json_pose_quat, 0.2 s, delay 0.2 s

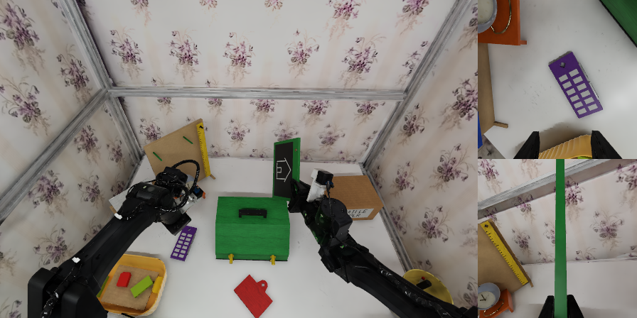R 394 -134 287, 95 30 -5, 27 -90 -34, 8. L 313 238 168, 28 1 -96, -62 -76 -19, 45. Camera -55 17 851, 69 4 -72, 5 -100 -1
{"right": {"position": [0.394, -0.134, 0.287], "rotation": [0.220, -0.724, 0.013, -0.654], "gripper": 0.008}, "left": {"position": [0.313, 0.238, 0.168], "rotation": [0.056, -0.928, 0.344, -0.130], "gripper": 0.045}}

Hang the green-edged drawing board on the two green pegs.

{"right": {"position": [0.380, -0.035, 0.319], "rotation": [0.234, -0.626, -0.296, -0.682], "gripper": 0.000}, "left": {"position": [0.306, 0.225, 0.271], "rotation": [0.132, -0.717, 0.649, -0.219], "gripper": 0.044}}
